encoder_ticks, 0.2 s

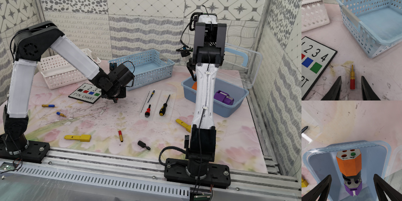R joints 1 132 127 -81 4 -49, 461 -314 110, 3 -6 -100, 75 -65 6, 80. L joints -50 114 60 -3 -47 -47, 364 62 45, 79 19 -59, 22 -98 -2, 37. Camera -486 -237 638, 80 13 -59, 16 -99 0
2055,3555,3489,1124,2088,1489,80,1477,3345,2731,2014,1510,1511,37

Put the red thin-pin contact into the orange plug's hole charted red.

2052,3568,3504,1102,2056,1442,80,1477,3345,2731,2014,1510,1511,36
